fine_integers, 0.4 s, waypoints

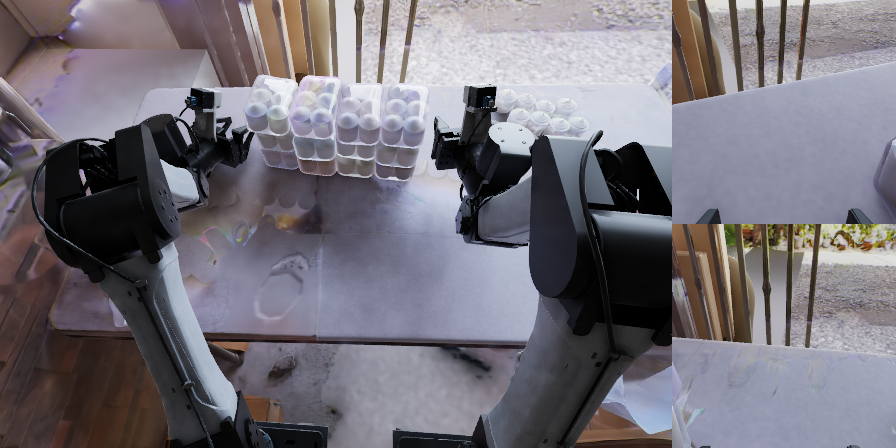R 539 -157 88, 98 14 -16, 15 -99 1, 60. L 577 269 29, 90 -37 -23, -37 -93 5, 59. Camera 62 14 560, 47 6 -88, 6 -100 -4
53943,-15749,8756,-23234,-1809,-19720,5964,57668,26892,2879,22407,-3840,17453,5919

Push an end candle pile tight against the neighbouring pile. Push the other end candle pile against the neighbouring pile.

53663,-11118,8819,-23156,-2309,-19183,6008,58308,22698,9044,21689,-4801,17809,5958
